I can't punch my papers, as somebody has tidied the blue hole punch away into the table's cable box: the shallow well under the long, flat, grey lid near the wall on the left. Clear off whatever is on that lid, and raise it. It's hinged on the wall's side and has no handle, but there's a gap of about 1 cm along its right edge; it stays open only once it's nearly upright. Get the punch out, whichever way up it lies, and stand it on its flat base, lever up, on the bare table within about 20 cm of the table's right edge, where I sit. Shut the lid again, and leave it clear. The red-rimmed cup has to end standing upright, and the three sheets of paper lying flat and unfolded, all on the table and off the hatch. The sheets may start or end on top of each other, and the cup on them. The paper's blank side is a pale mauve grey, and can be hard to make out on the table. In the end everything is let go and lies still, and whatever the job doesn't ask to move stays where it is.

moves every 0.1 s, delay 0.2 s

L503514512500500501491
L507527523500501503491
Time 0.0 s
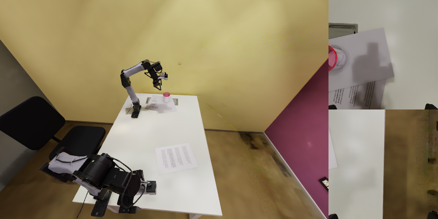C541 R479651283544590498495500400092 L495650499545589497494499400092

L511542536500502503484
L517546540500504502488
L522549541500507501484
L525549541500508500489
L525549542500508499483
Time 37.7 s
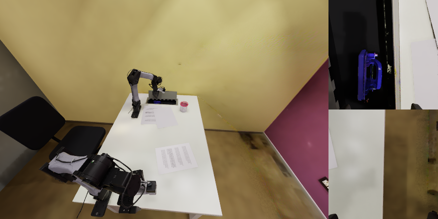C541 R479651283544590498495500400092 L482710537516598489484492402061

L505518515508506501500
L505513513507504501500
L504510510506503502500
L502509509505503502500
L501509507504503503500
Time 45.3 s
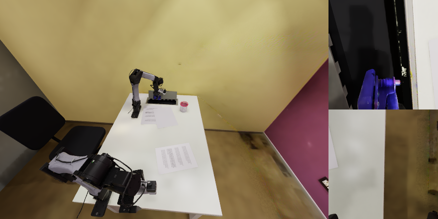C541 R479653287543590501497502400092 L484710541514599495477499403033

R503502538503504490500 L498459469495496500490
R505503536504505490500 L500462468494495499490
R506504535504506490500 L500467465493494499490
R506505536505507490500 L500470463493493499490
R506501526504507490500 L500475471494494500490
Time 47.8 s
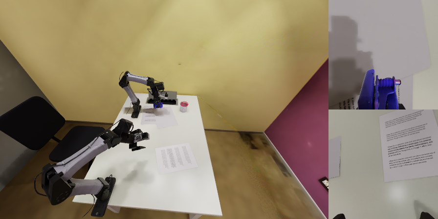C541 R470668363564569534510537407078 L491691477527591470498470405033

R500504533512504496500 L515491469490492496490
R499502535514504495500 L515491465489492496490
R494504542515503496500 L515490458488493496490
R496504533512503496500 L515492465489494496490
R498503534513503496500 L516492466488493497490
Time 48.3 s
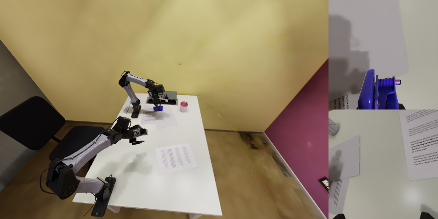C541 R466672378564563544513548413078 L491690463528588463502461408033

R497502536514503496500 L516493463488493498490
R494504543515502496500 L515494457487493499490
R496504534513503496500 L514495463488494499490
R501505534513503497500 L515495462487494499490
R507505536513504496500 L516494459486494499490
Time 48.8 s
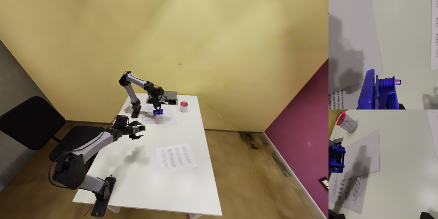C541 R461676393563555554516559421078 L492689449529583453507449414033

R507507540513503496500 L516494454486494499490
R506503532511502497500 L515493461487495498490
R510497527510502497500 L515492466488495498490
R514492523509503496500 L515492470489495498490
R516494522508503497500 L514493471489496498490
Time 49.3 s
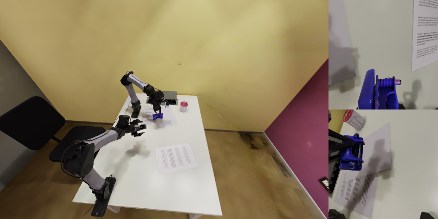C541 R462682403564551558516564425078 L492689438529579446511441420033

R516494521507502497500 L513493472490497497490
R514491518507502497500 L513492476491497497490
R514490516507502497500 L513492478492497497490
R515490515506502498500 L513493480493497497490
R515492514505501498500 L513493480493498497490
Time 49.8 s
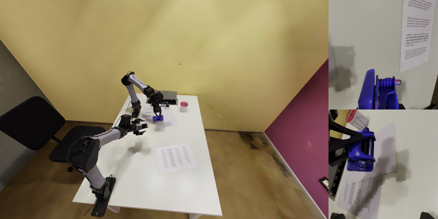C541 R464684408564549559516566427078 L493689432529576441514436424033

R514493514505501498500 L513493480493498496490
R513493513505501498500 L513492481493498496490
R510493512505500498500 L512492483493498496490
R509491510504500498500 L512493486494499496490
R509490508504501498500 L511494489495499496490
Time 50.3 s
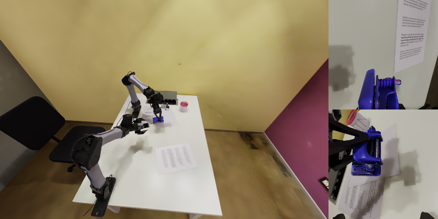C541 R466686410565548559515567428078 L493689428529574439516433427033

R509490508504501498500 L511494489496499496490
R508491507504501498500 L511495490496499496490
R508492507503501498500 L511495490496499496490
R507493506503501498500 L510494491497499496490
R505494504 L507494493497500497490
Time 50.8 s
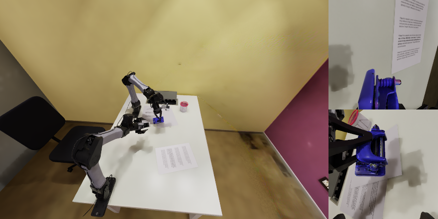C541 R467684412565547559516568429078 L494689427530573438516432428033

R502497501 L506494496498500497490
L504495498
L503496499
L502498500
L501498500
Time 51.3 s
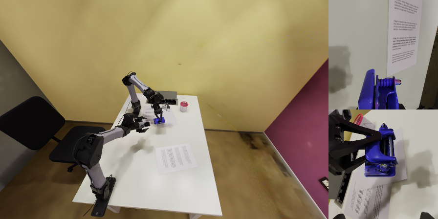C541 R468683413566545560516570431078 L496688425532570436514430430033

L501498500
L501498500
L501498500
L501498500
hold
hold
L501498500
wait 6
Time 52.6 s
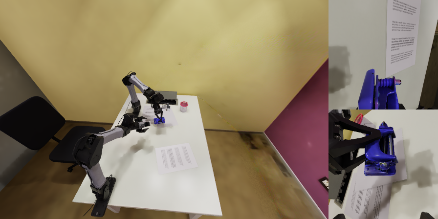C541 R468683413566545560516570430078 L496687425532570436514430430033

hold
R508504506
R515506512
R524509520
R527505524501500499500
R521499522503499498500
R515497522504497499493
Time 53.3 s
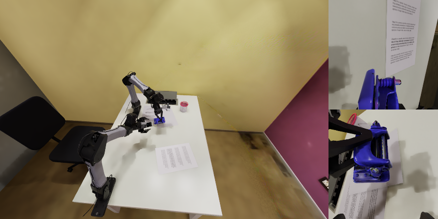C541 R475688416568547557514567427078 L496687425532570436514430430033

R511497521504496499493
R511498521504496500500
R510499518503497500500
R508498515503497500500
R506497514503497500500
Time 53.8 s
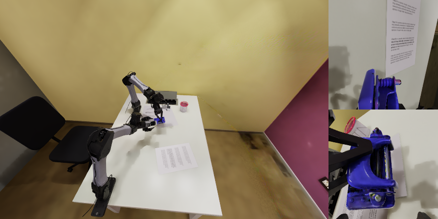C541 R480691421569546556515567428072 L496687425532570436514430430033

R507497514503497501500 L498500499
R508498515503497501500 L497499498
R509499515503497501500 L496498496
R508499514503496501500 L494498494498503501490
R506498512503496501500 L492498492497504502490
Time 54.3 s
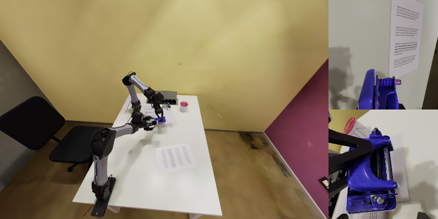C541 R482692423569546556515567428071 L498688428536572440515432428033

R505497511503496501500 L491497490496504503490
R504497510503497501500 L490497490496505503490
R504497510503497501500 L490496490496505503490
R504496510503497501500 L490496489495505503490
R503497508503497500500 L493497493497503502490
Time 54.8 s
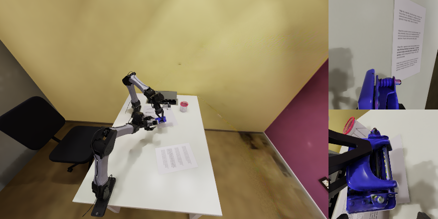C541 R483692424568546557515568428071 L498688427535571439515432428033

R500496506502497500500 L497499498
R498496505
R498497504
R499498502
hold
